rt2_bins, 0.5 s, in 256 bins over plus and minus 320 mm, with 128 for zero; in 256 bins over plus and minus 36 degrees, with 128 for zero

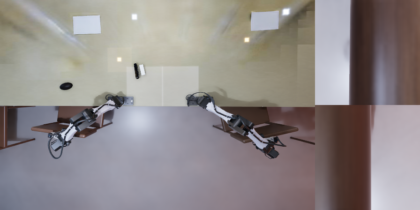R -286 -747 42, 8 -33 -94, -97 -24 0, 58. L -252 730 47, 7 49 -87, 99 -13 1, 58. Camera 6 0 1468, -3 1 -100, 0 -100 -1

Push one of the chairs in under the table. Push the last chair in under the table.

0 128 128 128 127 127 129 96 128 128 128 128 128 128 97
